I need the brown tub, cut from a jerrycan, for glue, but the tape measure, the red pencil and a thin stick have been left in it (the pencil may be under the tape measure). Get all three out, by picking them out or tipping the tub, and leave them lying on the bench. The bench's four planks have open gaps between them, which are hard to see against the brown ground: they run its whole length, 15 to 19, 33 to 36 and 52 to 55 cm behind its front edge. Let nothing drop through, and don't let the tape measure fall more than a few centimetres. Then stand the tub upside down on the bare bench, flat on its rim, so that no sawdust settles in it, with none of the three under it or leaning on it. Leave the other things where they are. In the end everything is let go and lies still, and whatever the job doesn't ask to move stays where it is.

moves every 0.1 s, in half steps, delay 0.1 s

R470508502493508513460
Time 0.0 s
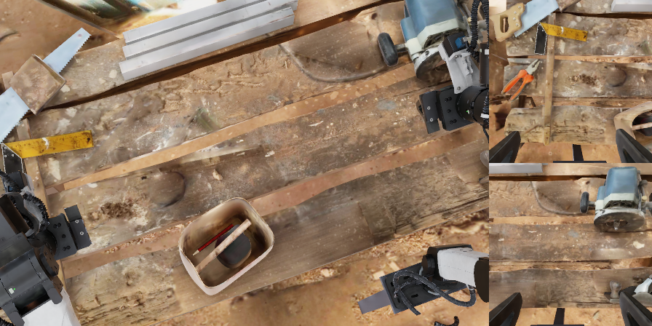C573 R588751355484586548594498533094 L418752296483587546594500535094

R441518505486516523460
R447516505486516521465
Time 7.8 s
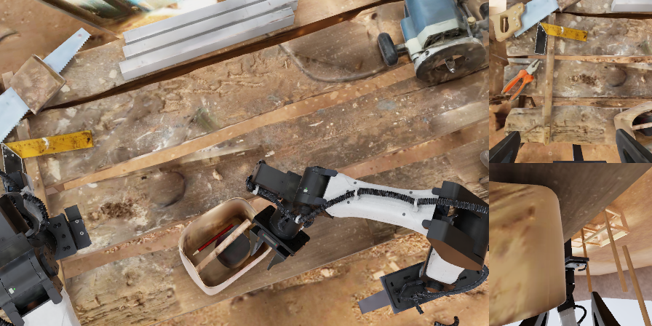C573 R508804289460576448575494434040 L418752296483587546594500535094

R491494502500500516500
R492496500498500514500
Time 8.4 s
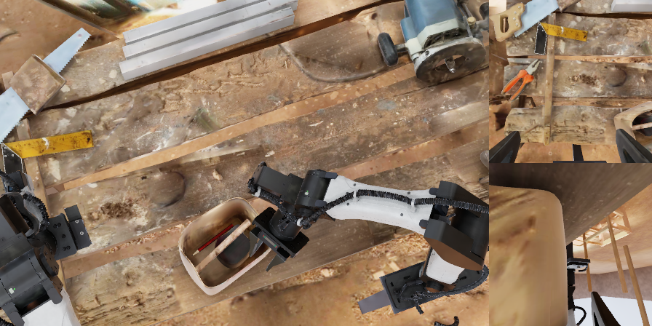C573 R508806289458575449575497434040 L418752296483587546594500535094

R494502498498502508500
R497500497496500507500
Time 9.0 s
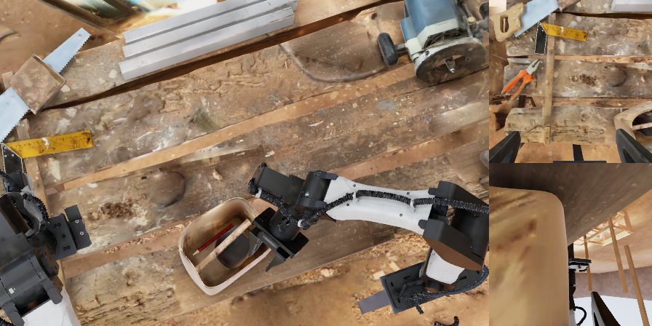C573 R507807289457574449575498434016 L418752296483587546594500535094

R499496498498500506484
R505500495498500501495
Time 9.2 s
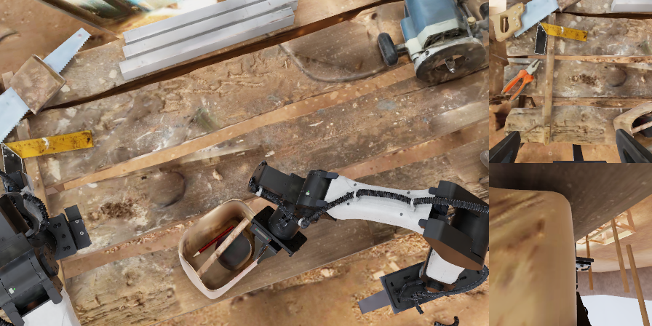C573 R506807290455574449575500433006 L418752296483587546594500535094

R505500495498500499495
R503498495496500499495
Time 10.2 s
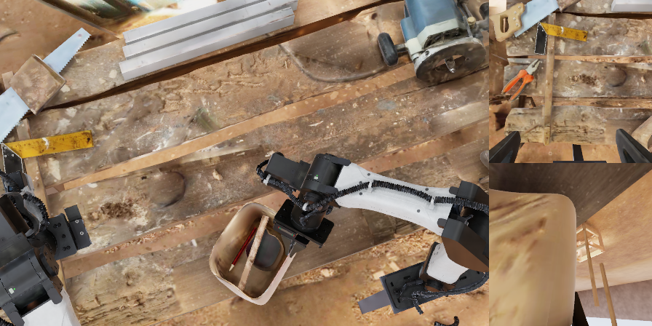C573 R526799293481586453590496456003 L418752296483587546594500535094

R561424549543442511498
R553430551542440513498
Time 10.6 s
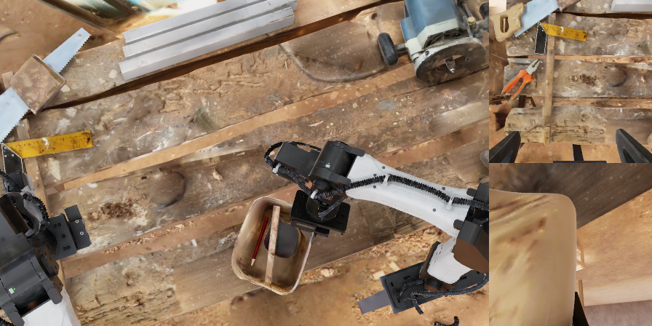C573 R533793299490592462598501478003 L418752296483587546594500535094

R529440553541440517498
R524440556542440520498
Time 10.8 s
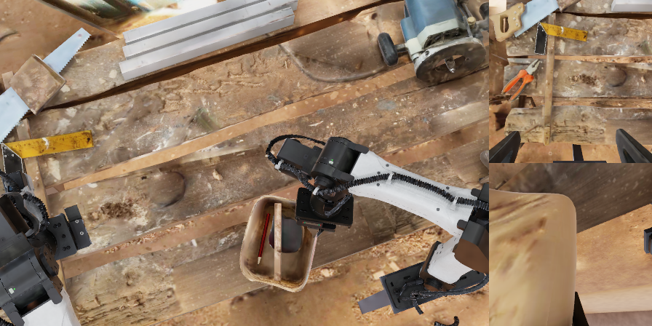C573 R535792302493594466599504490003 L418752296483587546594500535094

R520442557542440520498
R518442558542440520498
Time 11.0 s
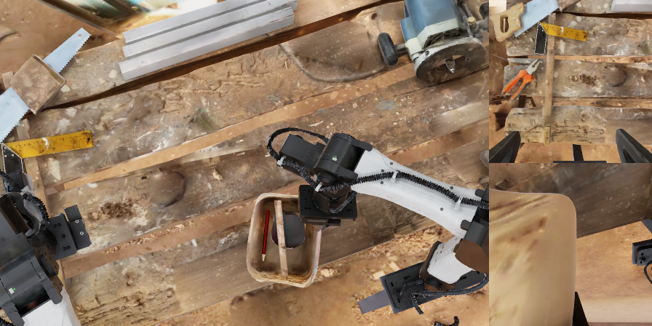C573 R537790305494596472600507503003 L418752296483587546594500535094

R515442562543440518498
R513442561543440516498
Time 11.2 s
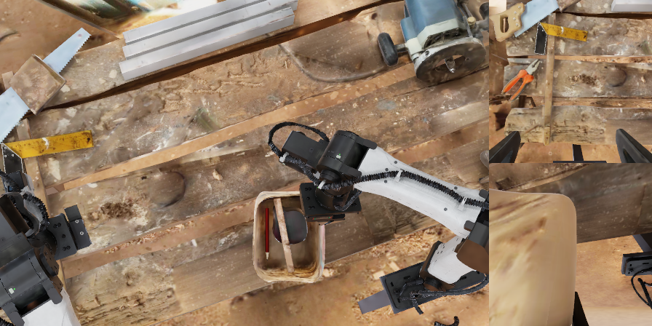C573 R538789308495597477598509516003 L418752296483587546594500535094

R513442561544440514498
R515444562544440512498
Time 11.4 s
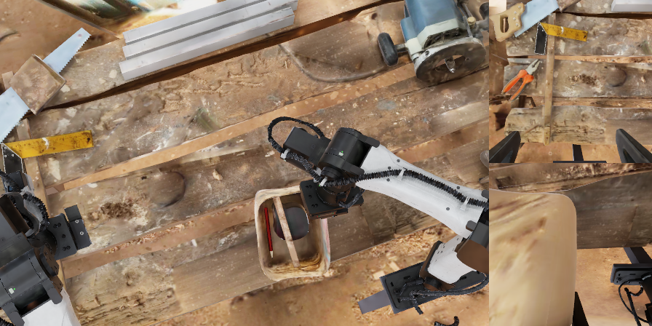C573 R538788311496598482595509529003 L418752296483587546594500535094

R517442562543440509498
R516440564543440509498
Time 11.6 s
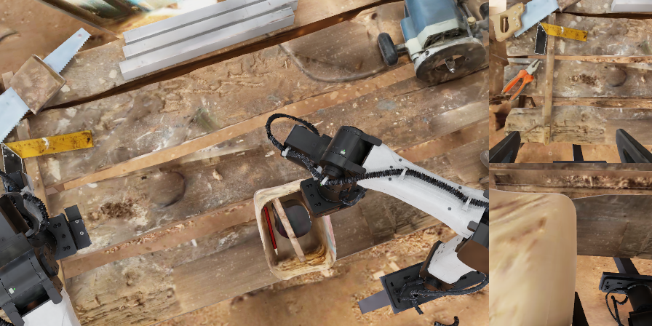C573 R539787313497599487591508542003 L418752296483587546594500535094

R514438564542440507498
R517440562542440505498
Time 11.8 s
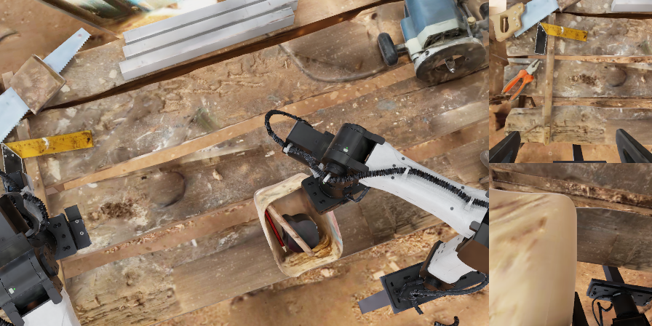C573 R540787316499600492584505553003 L418752296483587546594500535094

R516436564543440503498
R516436564543440501498
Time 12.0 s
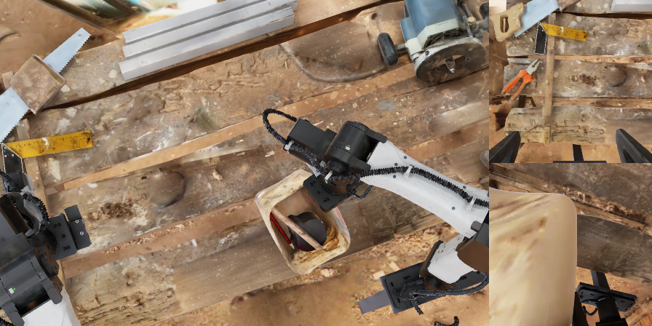C573 R541786319500600497577502564003 L418752296483587546594500535094

R514434564541440501498
R517432562542440499498
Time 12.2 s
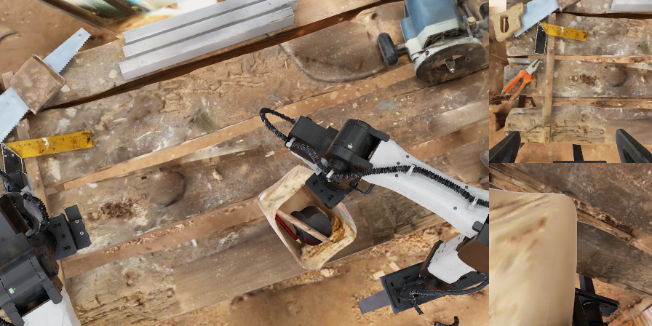C573 R541784322501600502567498574003 L418752296483587546594500535094

R517432562542440499498
R514430564540440496498
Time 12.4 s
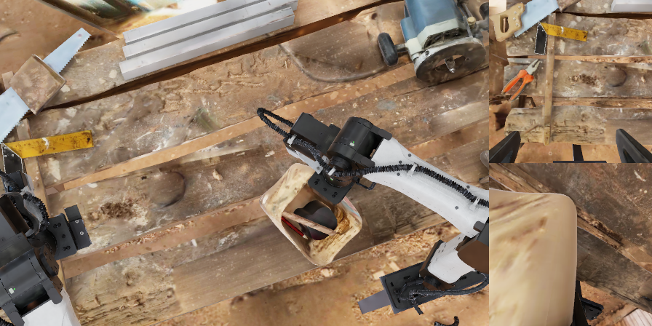C573 R542783324501600506557494582003 L418752296483587546594500535094

R509428567542440499498
R502428569544440499498
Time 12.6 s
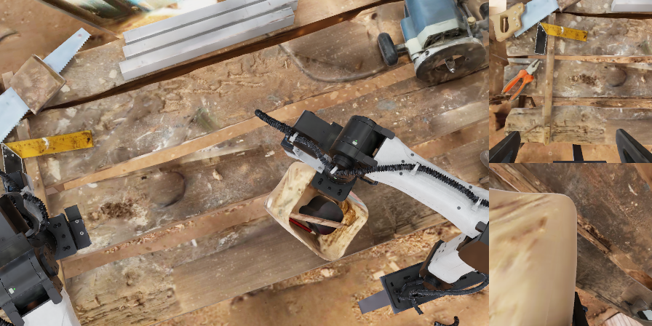C573 R543782327502599510545490589003 L418752296483587546594500535094

R496432571544440499498
R486432575545442502498
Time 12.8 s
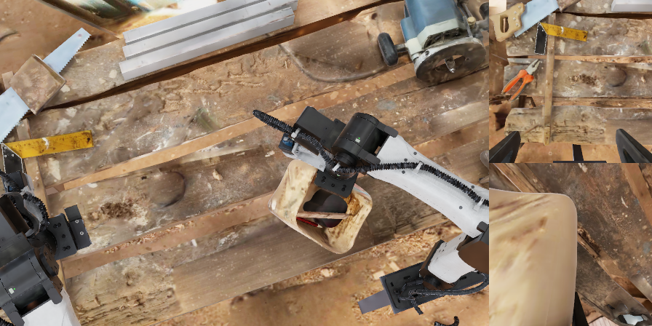C573 R543781329502599513532487594003 L418752296483587546594500535094

R475428580545444508498
R467428584545448510498
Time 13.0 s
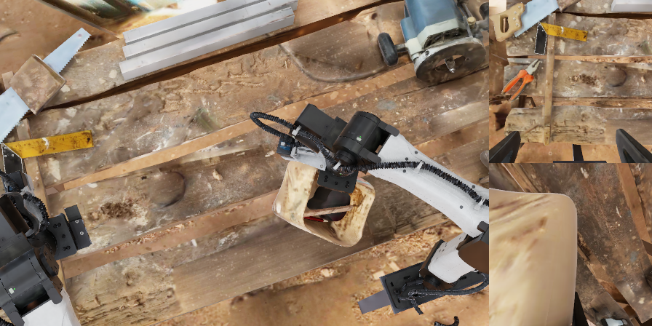C573 R542780332500598517519483597003 L418752296483587546594500535094

R461432585544452512498
R460434580544458512498
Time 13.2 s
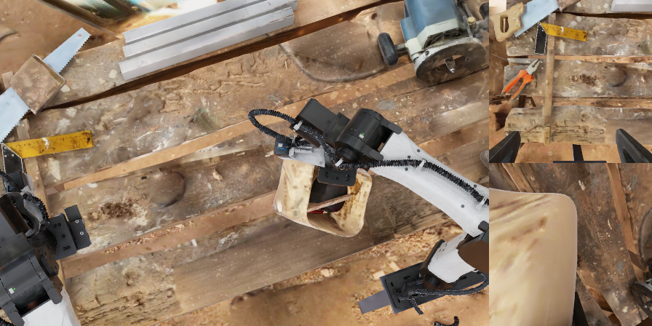C573 R540779335495598521508479598003 L418752296483587546594500535094

R462440575541464511498
R463442571539472510498
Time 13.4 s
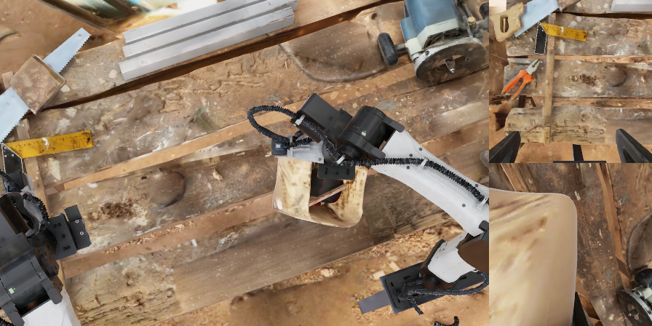C573 R538778337492597524499476597003 L418752296483587546594500535094

R466446567537478510498
R467448564534482511498
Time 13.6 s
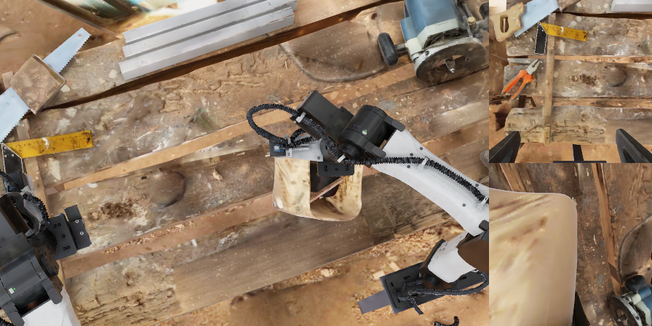C573 R537777339489596526494473596003 L418752296483587546594500535094

R467450562532484511498
R467450562530486510498
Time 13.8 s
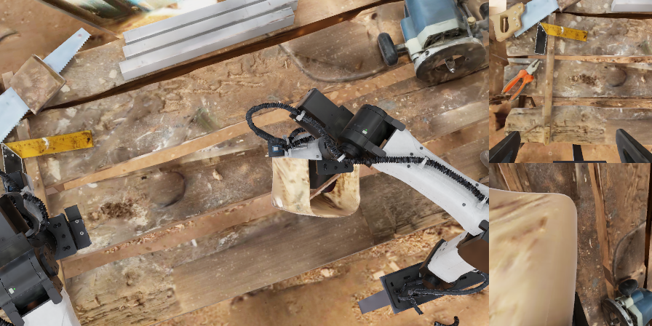C573 R535777340487595528490471595003 L418752296483587546594500535094

R468452560530488510498
R468450560530490512498
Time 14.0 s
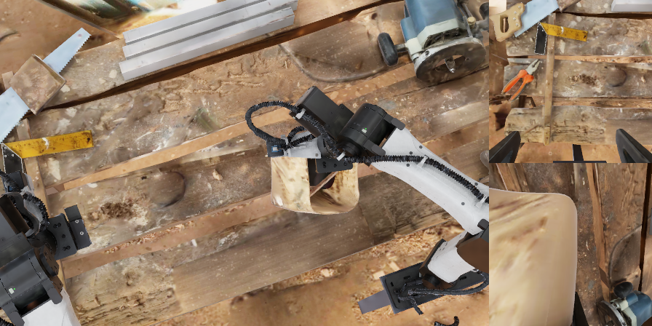C573 R535778342487595528487470595003 L418752296483587546594500535094

R473446557530492512498
R476446552528496512498
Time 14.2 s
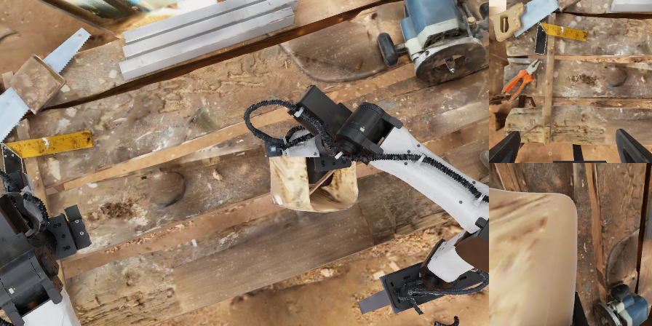C573 R534777343486595529485469594003 L418752296483587546594500535094

R479448548526498511498
R479448546526498511498
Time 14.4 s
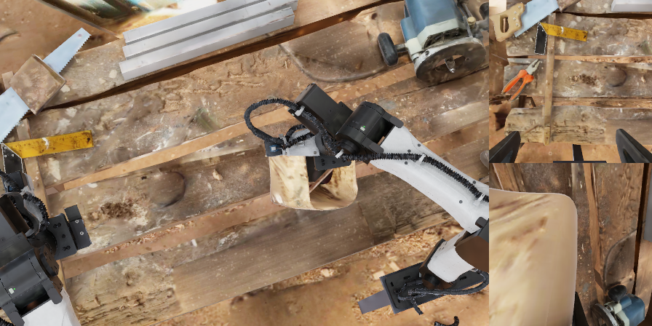C573 R534777343485595529484469594003 L418752296483587546594500535094

R479448546526500511498
R479448546526500513498
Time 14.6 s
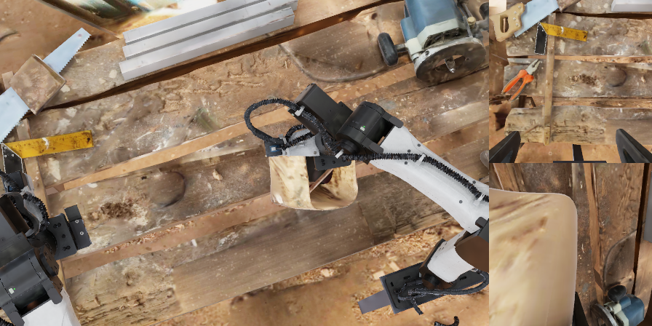C573 R533777343485594530483468593003 L418752296483587546594500535094

R481452540522502512498
R487464534518502509498
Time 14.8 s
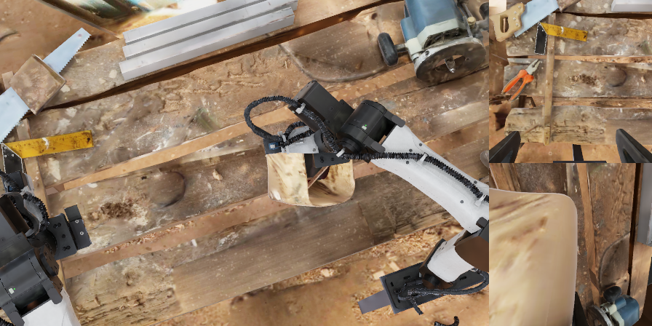C573 R532774346481592534484463592003 L418752296483587546594500535094

R494480521514502504498
R499494510506502500498
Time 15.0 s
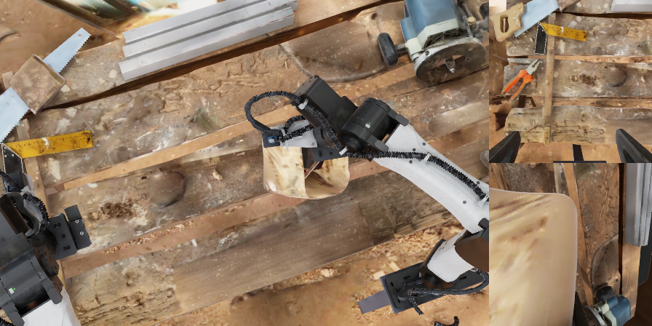C573 R531771348479590538485459590003 L418752296483587546594500535094

R503498503
hold
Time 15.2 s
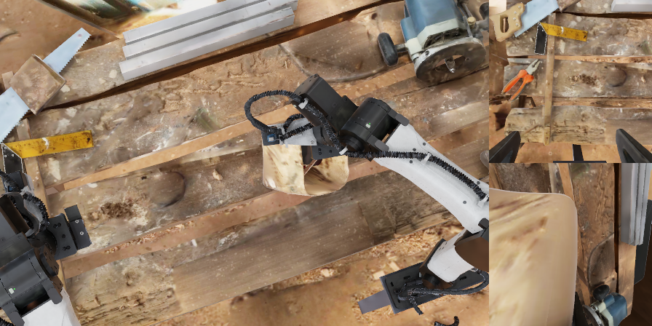C573 R531771348480590539485458590003 L418752296483587546594500535094

hold
hold
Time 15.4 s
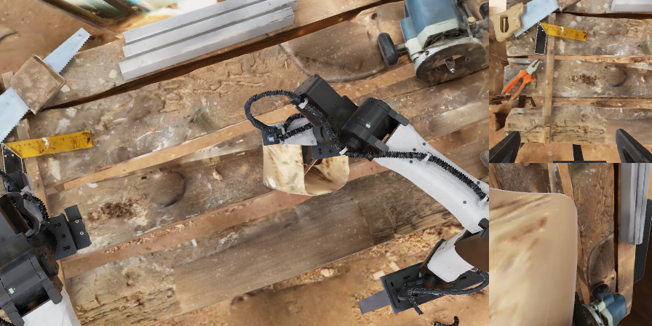C573 R531771349480590539485458590003 L418752296483587546594500535094

hold
R477496515507486504498
R453492531514472508498
R430486546523460514498
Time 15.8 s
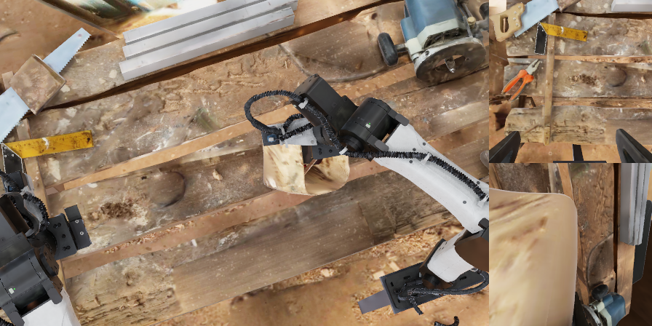C573 R530771350479589540481456588003 L418752296483587546594500535094

R415482554526454519498
R407476554529450524498
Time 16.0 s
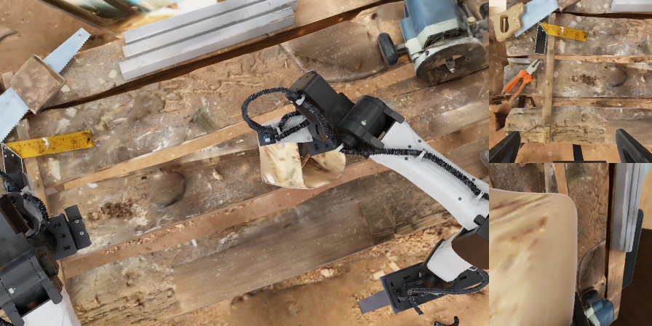C573 R526771354474587543474451583003 L418752296483587546594500535094

R402474551530448527498
R398474549530446529498
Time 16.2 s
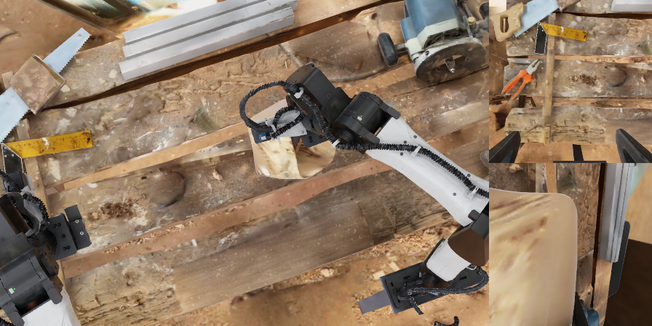C573 R520770358467583545467445577003 L418752296483587546594500535094

R396478547532446529498
R397482545532446529498
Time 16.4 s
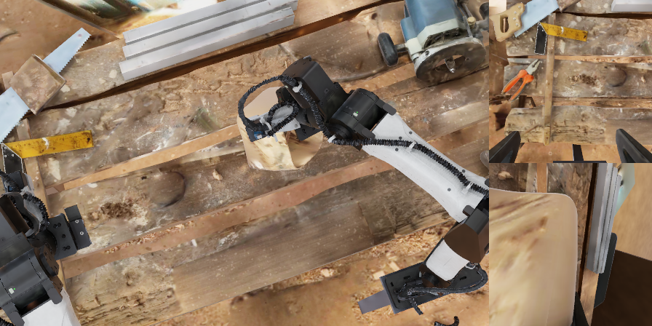C573 R515770362458578546461439569003 L418752296483587546594500535094

R398484543534446530498
R400488540535444530498
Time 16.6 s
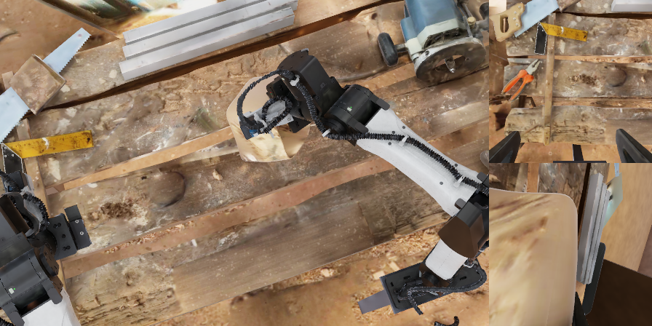C573 R509770366450574546457433560003 L418752296483587546594500535094

R403490536535444530498
R407490531537444533498
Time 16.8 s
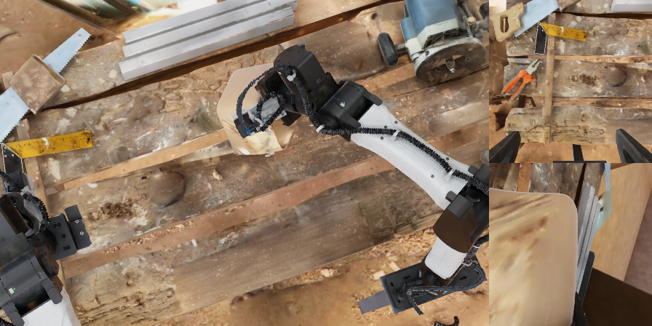C573 R504772369443569545453428551003 L418752296483587546594500535094

R408486527538444535498
R411480522542442538498
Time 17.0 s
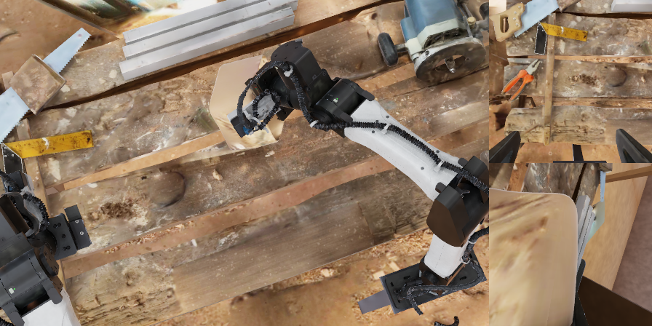C573 R499774372437565542450424542003 L418752296483587546594500535094

R415476517544442538498
R426474515545448543498
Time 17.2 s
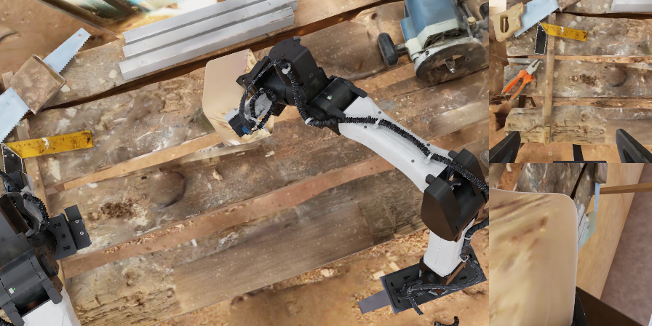C573 R495777375430559539449420531003 L418752296483587546594500535094

R437474512545454547498
R457476505541462550498
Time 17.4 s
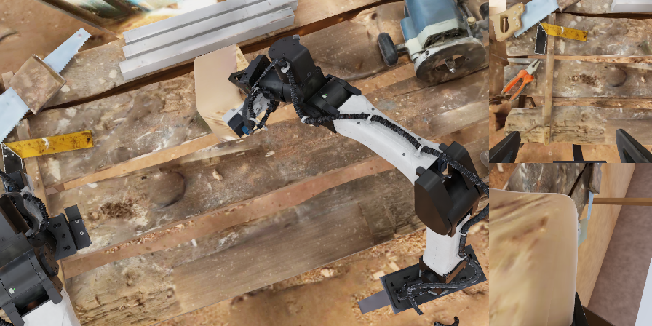C573 R492779377424553537452415522003 L418752296483587546594500535094

R471478499538470551498
R484476490536474551498
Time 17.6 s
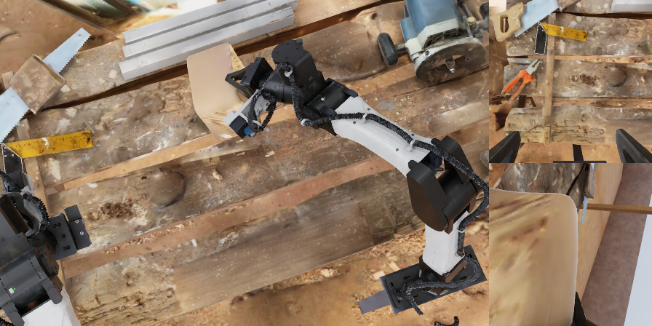C573 R491784378419546536456411516003 L418752296483587546594500535094

R489474487536476553498
R492470483533478554498
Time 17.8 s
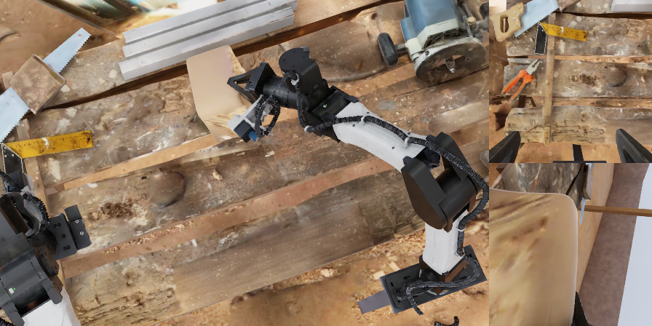C573 R492788378416540536461409512003 L418752296483587546594500535094

R494470484529480555498
R498458483521482559498
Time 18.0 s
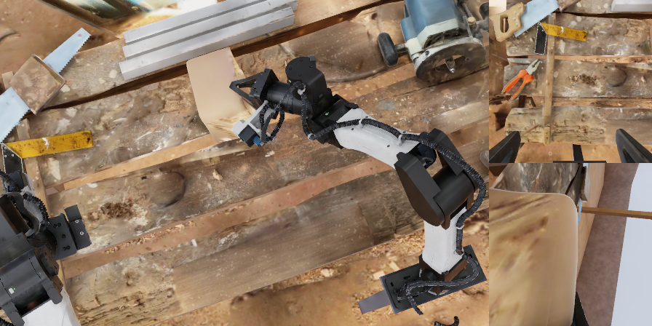C573 R493792378413533536468406508003 L418752296483587546594500535094

R501454482515482562498
R507454481506484562498
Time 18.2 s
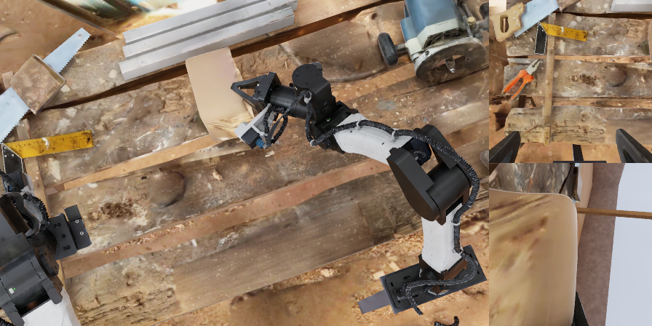C573 R494792379410523537478403506003 L418752296483587546594500535094

R511460480501484560498
R512464476497486557498
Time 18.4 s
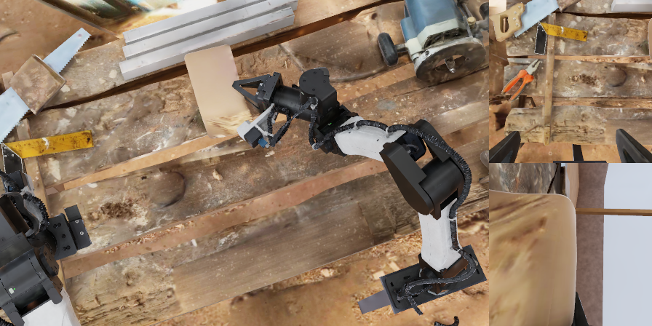C573 R494792380408513537489401506003 L418752296483587546594500535094

R513470474494486552498
R510476472491486549497
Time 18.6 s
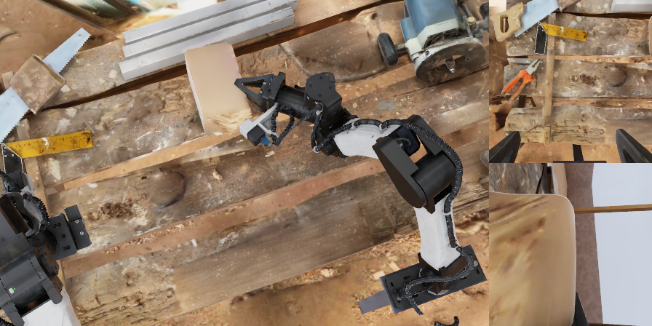C573 R495792381407504537499400508003 L418752296483587546594500535094

R508480469488486544497
R504486470483486541497
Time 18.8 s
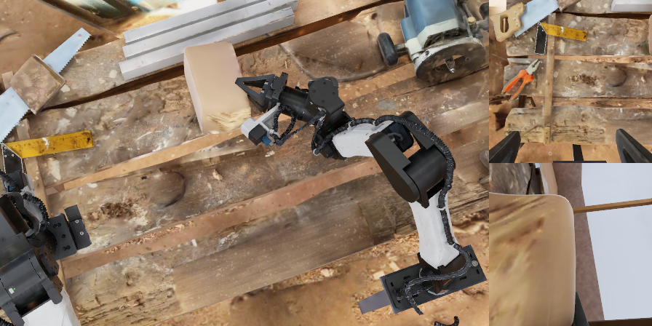C573 R495792381407496537508401511003 L418752296483587546594500535094

R499492471480486538497
R491496471476486535498
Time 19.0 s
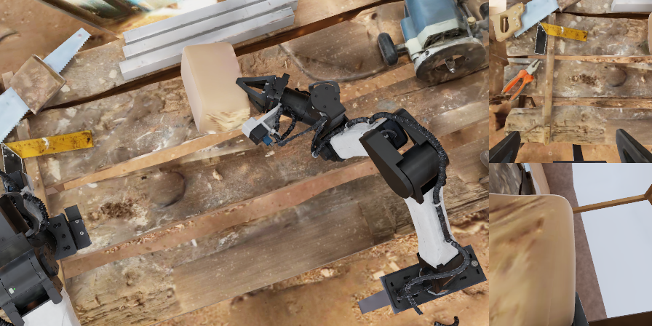C573 R496792381407490537516402515003 L418752296483587546594500535094

R484498473473484532497
R476500475468484529497
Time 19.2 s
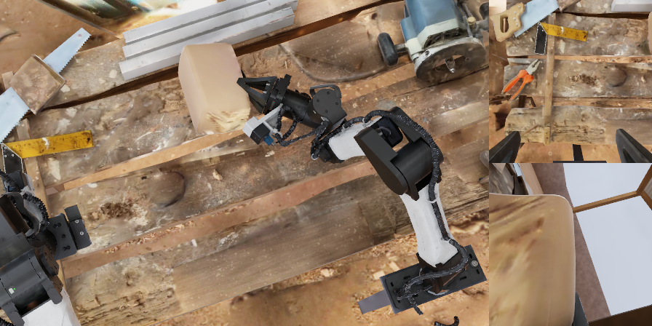C573 R496792381408485536523405519003 L418752296483587546594500535094

R465504474466484526497
R460506473465486524497
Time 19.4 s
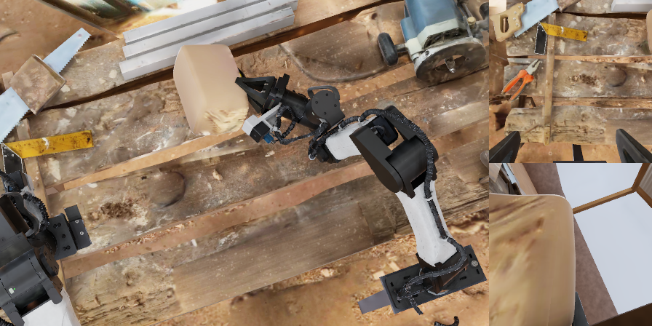C573 R493792381408483535527407526003 L418752296483587546594500535094

R455510474463488523497
R453512475459490520497
